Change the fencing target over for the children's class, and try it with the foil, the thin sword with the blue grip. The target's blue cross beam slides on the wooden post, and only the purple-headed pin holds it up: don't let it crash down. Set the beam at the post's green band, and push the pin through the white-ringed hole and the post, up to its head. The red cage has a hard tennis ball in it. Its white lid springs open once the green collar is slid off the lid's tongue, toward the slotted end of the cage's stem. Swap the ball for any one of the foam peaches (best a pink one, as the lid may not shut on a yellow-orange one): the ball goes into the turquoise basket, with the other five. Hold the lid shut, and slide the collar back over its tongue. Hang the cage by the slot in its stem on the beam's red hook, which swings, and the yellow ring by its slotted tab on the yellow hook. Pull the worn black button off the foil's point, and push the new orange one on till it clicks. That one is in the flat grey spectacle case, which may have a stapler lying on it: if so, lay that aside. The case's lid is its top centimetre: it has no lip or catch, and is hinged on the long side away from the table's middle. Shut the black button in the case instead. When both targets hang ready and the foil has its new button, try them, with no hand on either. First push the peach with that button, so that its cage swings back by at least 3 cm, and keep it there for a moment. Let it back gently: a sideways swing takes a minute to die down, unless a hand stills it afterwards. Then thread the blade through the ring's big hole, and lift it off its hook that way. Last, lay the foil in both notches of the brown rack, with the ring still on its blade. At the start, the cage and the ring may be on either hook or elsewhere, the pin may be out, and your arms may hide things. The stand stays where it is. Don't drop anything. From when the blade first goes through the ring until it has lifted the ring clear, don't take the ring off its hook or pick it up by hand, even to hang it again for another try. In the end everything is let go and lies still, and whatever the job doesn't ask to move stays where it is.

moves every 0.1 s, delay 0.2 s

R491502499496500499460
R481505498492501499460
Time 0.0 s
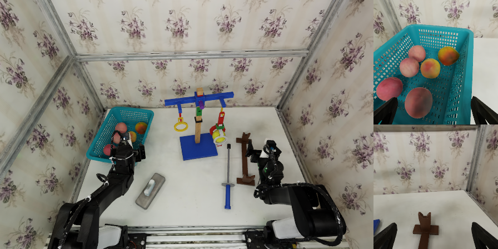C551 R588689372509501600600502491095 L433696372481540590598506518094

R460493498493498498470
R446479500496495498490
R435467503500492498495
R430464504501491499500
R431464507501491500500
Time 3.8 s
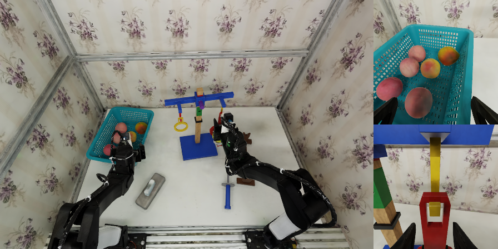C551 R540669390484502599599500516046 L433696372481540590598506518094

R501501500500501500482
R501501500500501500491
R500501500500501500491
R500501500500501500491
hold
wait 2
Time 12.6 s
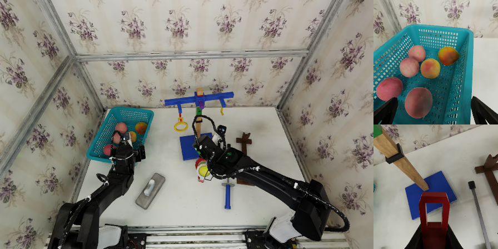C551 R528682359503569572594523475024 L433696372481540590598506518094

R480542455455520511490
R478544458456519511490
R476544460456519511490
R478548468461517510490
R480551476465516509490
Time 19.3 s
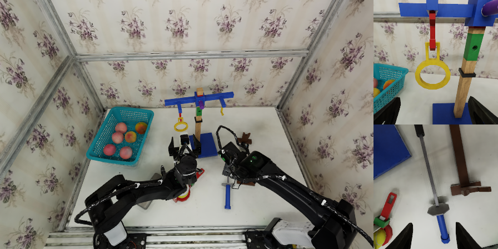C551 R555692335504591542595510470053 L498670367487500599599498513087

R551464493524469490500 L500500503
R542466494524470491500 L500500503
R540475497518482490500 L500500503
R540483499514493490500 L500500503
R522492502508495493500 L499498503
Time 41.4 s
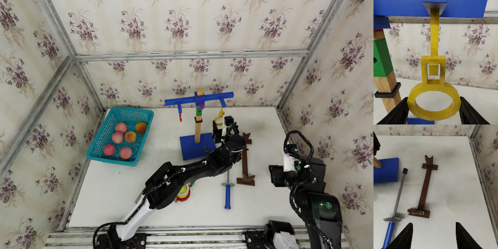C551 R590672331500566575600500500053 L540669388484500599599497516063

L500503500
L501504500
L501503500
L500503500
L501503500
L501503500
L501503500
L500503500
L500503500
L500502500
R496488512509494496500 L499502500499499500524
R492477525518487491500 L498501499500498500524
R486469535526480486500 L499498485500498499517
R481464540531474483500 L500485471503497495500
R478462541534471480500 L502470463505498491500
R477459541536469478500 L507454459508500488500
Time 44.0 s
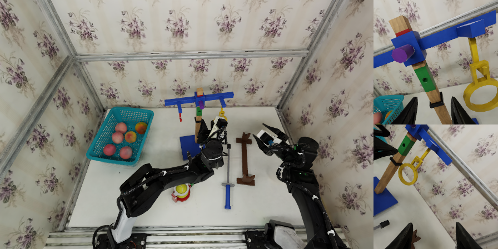C551 R575657366447508585558431543053 L523658380489492599593533513043

R479471528533472479500 L487452494510501489500
R479477528531472480500 L488452492510501489500
R478481529528472481500 L487452492510501488500
R477486531526472482500 L487452492510501488500
R474488531523475484500 L487452492510501488500
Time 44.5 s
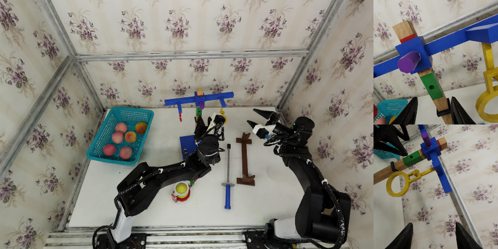C551 R569650381423498563526408529053 L521656382489491599592536514043

R474491531519478486500 L487455493509501488500
R475492527514484490500 L489462494508500490500
R476492525511489492500 L493476497505500493500
R484499515505494496500 L498491500503500497500
R490504508501497498500 L502500502
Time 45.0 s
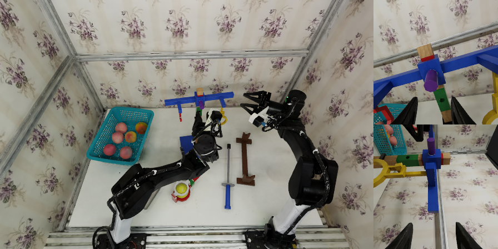C551 R560642395408498540503400502053 L518646380489485598595527515043

R496509503497499499500 L502502502
R498509503496499500500 L503503502
R498508503496499500500 L503504502
R498507503496499500500 L503505502
R498506504497499500500 L502506502
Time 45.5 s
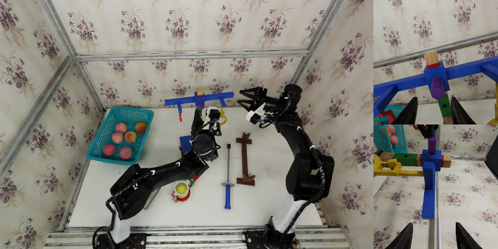C551 R558641397407499537500400497053 L517643380488483598596524516043

R498504503 L502507502
R498501501 L502507502
L502507502
R500498500 L502506502
R500498500 L502505501
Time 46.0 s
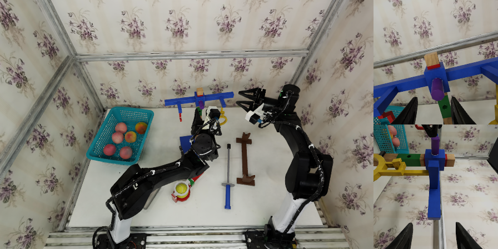C551 R557643398407500536500400500053 L517643380488482598596524516043

L501503500
hold
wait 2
R493500505500502501500 L501501509499501501500
R486500511500503501500 L503501519498502503500
R478501514500503501500 L500498525499501502500
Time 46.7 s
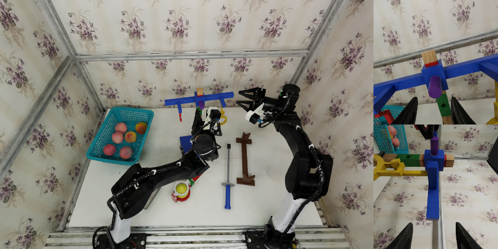C551 R557642398407500536500400499053 L517644381488483598596525516043

R475502517499503501500 L498496526
R477502515499503501500 L498496516500500498500
R481501512499502501500 L500496506
R490499509 L501497500501501497500
R497498507499503501500 L502498499501501497500
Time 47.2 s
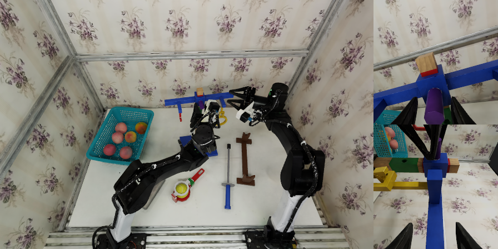C551 R547644400406500533500400499053 L516644389488484598595528516043

R502498506499503501500 L501497499501501497500
R503498505499503501500 L501497499501501497500
R503499505499503501500 L501497499
R503499505500503501500 L501497499
R502499504 L501497499
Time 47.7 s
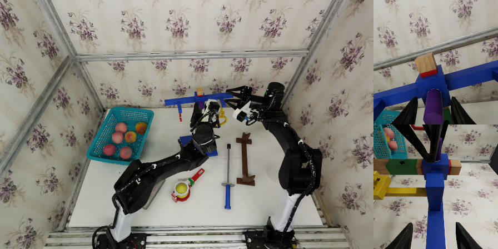C551 R545644401406500533500400500053 L516644389488484598595528516043

R502500503 L501498499
R502501502 L500498499
R501502501 L501498499
R501502501
R500503500
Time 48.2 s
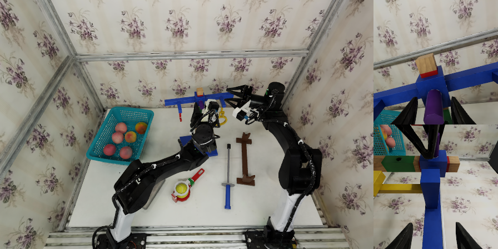C551 R545643402406499535501400499053 L516643389488484598595526515043

R501502500
hold
hold
R499502499
R500502499
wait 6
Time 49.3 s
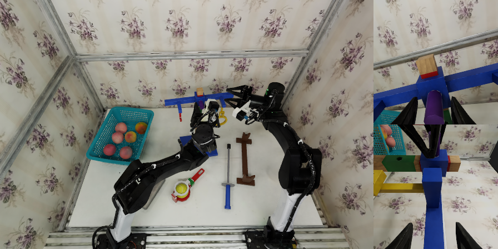C551 R545643403406499535501400500053 L516643389488484598595526516043

hold
R499499500500500499460 L499500500500500500466
R499499500500500499460 L499500500500500500466
R500499500500500500474 L500500500500500500483
R500500500499500500489 L500500499500500500491
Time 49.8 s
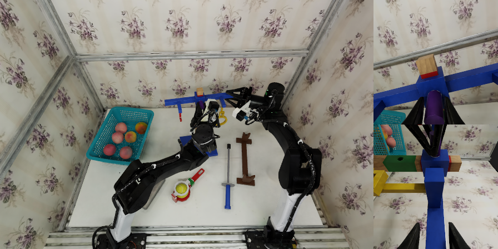C551 R545643403406499535501400500028 L516643389488484598595526516022

R500500500499500500490 L500500499500500500491
R500500500499500500490 L499500500500500500491
hold
hold
hold
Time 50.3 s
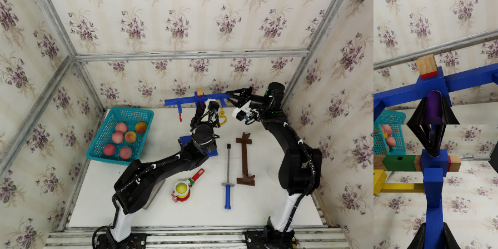C551 R545643403406499535501400499020 L516643389488484598595526515019

hold
R500500499 L499500499
R500499499 L498499499501499500490
L499499492
R500498500 L499499486501498499490
R500498499 L498499481
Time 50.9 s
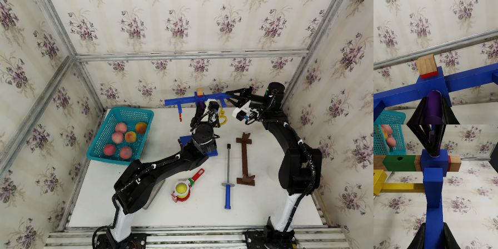C551 R545643403406499535501400500020 L517643389488484598595526515019

R500498499 L500499475
L501499470
L501499465499497498490
L502499461498497499490
R501499503 L504500459497497498490
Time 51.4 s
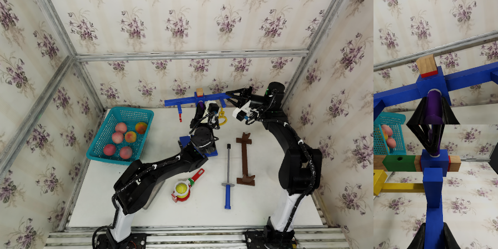C551 R545643402406499534501400499020 L516643388489481598595526515018

R501500503 L505500460497498499490
R500498501 L504499468498499500490
R500498501 L502497477
R500498501 L499496487
R501498501 L492494494
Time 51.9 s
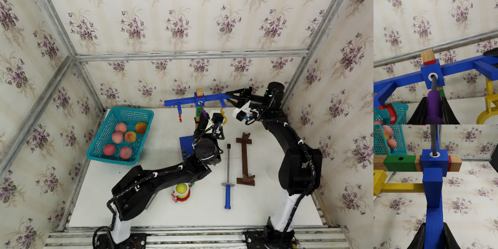C551 R545643402406500534500400500020 L520644375489483598596525515019

R501498501 L489493497
R501498501 L489493497
R500498501 L489492497
R500498501 L491492498
R500498501 L493493499
